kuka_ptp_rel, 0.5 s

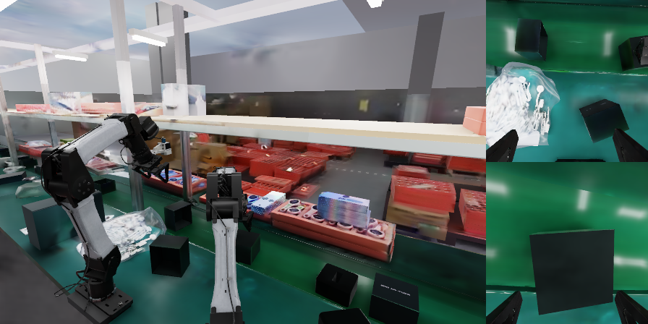R joints 35 133 123 -69 15 26, 433 20 107, 30 -11 -95, 10 -99 14, 95. L joints 14 76 97 -84 6 12, 272 281 314, 46 2 -89, 1 -100 -2, 95. Camera -316 -467 593, 83 51 -24, 53 -85 0

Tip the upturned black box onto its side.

R: PTP_REL {A1 1.26, A2 3.27, A3 4.52, A4 -1.96, A5 0.75, A6 -0.86}
